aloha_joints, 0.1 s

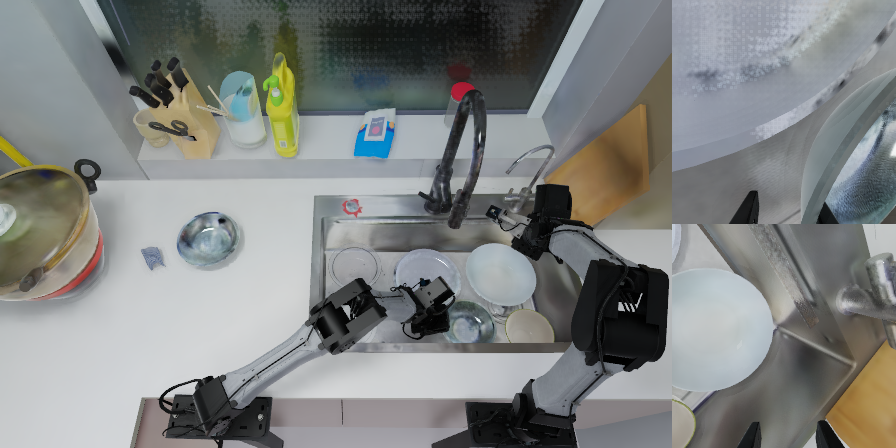R joints -8 103 63 -20 8 -67, 418 -393 277, 47 -21 -86, 70 -50 51, 34. L joints -58 169 118 -11 18 -64, 263 -215 21, -4 -53 -85, 2 -85 53, 31. Camera -104 49 1167, 52 3 -85, 3 -100 -2
[-1.018, 2.954, 2.051, -0.195, 0.313, -1.112, 0.33, -0.138, 1.790, 1.096, -0.353, 0.142, -1.167, 0.35]

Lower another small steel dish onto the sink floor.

[-1.001, 2.816, 1.942, -0.217, 0.319, -1.106, 0.34, -0.138, 1.790, 1.096, -0.353, 0.142, -1.167, 0.36]
